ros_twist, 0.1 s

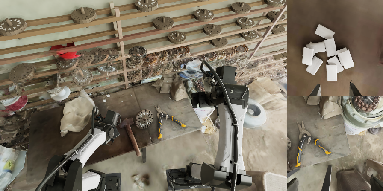R 271 -280 307, 47 -2 -88, -1 -100 2, 92. L 240 188 46, 29 15 -95, 49 -87 1, 35. Camera -102 0 912, 57 -2 -82, -6 -100 -2

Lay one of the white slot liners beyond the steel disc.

right_twist: {linear: {x: 0.000, y: 0.000, z: 0.000}, angular: {x: 0.00, y: 0.00, z: 0.00}}
right_gripper: {position: 0.092}
left_twist: {linear: {x: 0.000, y: 0.000, z: 0.005}, angular: {x: 0.00, y: 0.00, z: 0.00}}
left_gripper: {position: 0.034}
